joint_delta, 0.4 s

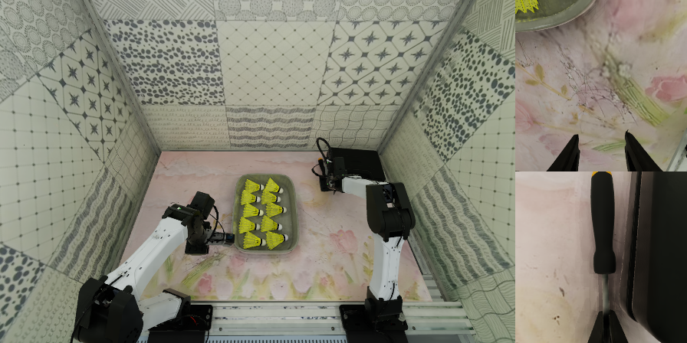R joints 7 125 82 -9 8 -2, 535 -268 15, 60 -8 -80, 6 -99 14, 6. L joints -18 69 51 -65 -3 72, 200 248 108, 11 0 -99, -99 1 -11, 41. Camera -106 62 878, 63 0 -77, 0 -100 0

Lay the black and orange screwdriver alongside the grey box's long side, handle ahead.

R543377380488483575494 L500500500500500500501
